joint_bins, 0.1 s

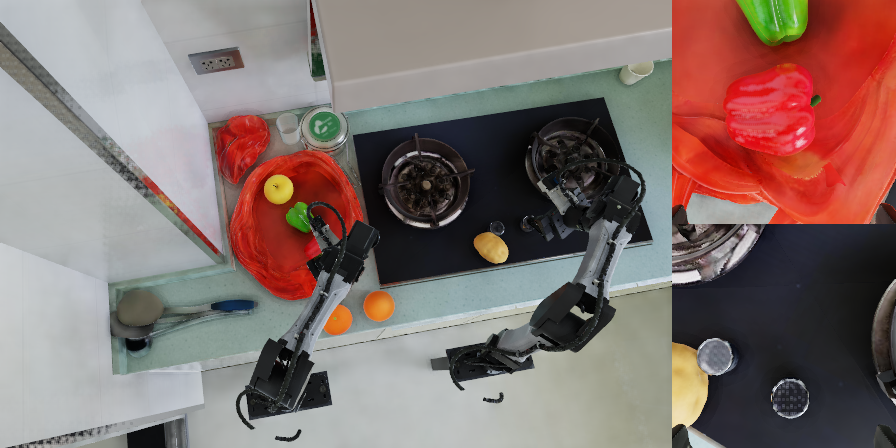R joints -43 99 84 -64 -31 -67, 320 -438 148, 47 27 -84, 47 -88 -2, 92. L joints -38 96 75 -57 -20 -57, 307 92 113, 37 14 -92, 37 -93 0, 93. Camera 32 111 1350, 28 -3 -96, -17 -99 -2

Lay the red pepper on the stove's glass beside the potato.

128 128 128 128 128 128 255 129 128 128 128 128 128 255
